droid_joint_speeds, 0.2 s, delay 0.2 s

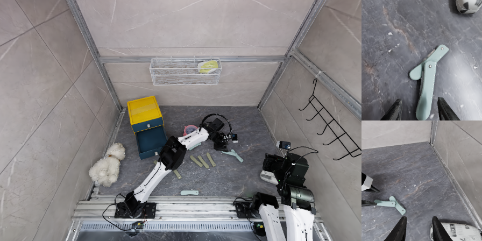R joints -14 21 38 -48 0 0, 190 -355 228, 83 -22 -51, -25 -97 0, 33. L joints -48 149 130 -41 34 45, 339 -213 53, -13 -69 -72, -98 20 -2, 44. Camera -135 70 875, 65 1 -76, 0 -100 -1

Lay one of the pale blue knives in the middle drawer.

[0.00, 0.00, 0.00, 0.00, 0.00, 0.00, 0.64, 0.00, -0.03, -0.06, 0.05, 0.00, -0.01, 0.53]
